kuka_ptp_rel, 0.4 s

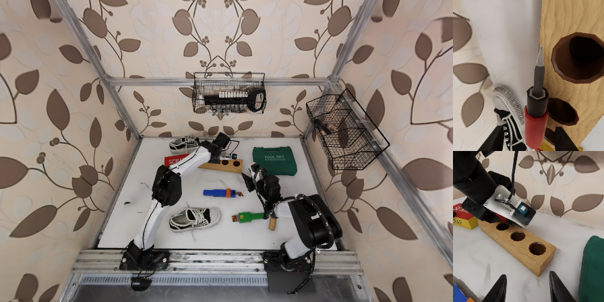R joints 16 90 22 56 -15 -4, 370 -147 137, 83 52 -20, 53 -85 0, 43. L joints -36 140 127 -49 -24 66, 515 22 100, 58 8 -81, -81 13 -57, 47. Camera -123 -57 912, 63 1 -77, 1 -100 -1

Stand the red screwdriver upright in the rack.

R: GRIP(42.7)
L: PTP_REL {A1 -0.07, A2 -0.21, A3 -0.35, A4 0.16, A5 -0.05, A6 -0.06}
L: GRIP(48.0)
